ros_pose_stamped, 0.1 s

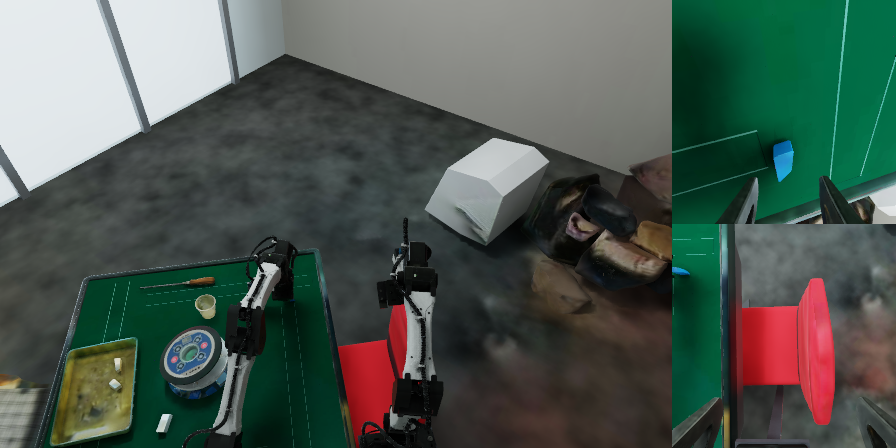R 276 -273 305, 47 0 -88, -1 -100 -1, 94. L 522 40 45, 24 -10 -97, 96 -10 25, 43. Camera -439 4 1328, 70 -10 -71, -14 -99 0
right_pose: {position: {x: 0.2760, y: -0.2726, z: 0.3054}, orientation: {x: -0.970, y: 0.005, z: -0.242, w: 0.003}}
right_gripper: {position: 0.0940}
left_pose: {position: {x: 0.5217, y: 0.0398, z: 0.0455}, orientation: {x: 0.739, y: 0.661, z: 0.056, w: 0.118}}
left_gripper: {position: 0.0432}

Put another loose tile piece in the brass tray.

right_pose: {position: {x: 0.2759, y: -0.2725, z: 0.3055}, orientation: {x: -0.970, y: 0.005, z: -0.242, w: 0.003}}
left_pose: {position: {x: 0.5219, y: 0.0339, z: 0.0311}, orientation: {x: 0.732, y: 0.667, z: 0.062, w: 0.124}}
left_gripper: {position: 0.0445}
